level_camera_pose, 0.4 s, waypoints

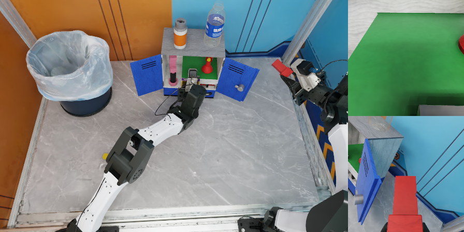R 359 558 442, -46 29 84, 72 -43 55, 28. L 70 771 565, 4 30 95, 100 1 -5, 22. Camera 860, 0 88 47, 100 0 0
R590639360454529584572457555028 L518693391504530595600501495022

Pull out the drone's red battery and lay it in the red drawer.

R590639360453528584572457555018 L518693391504531595600501495013
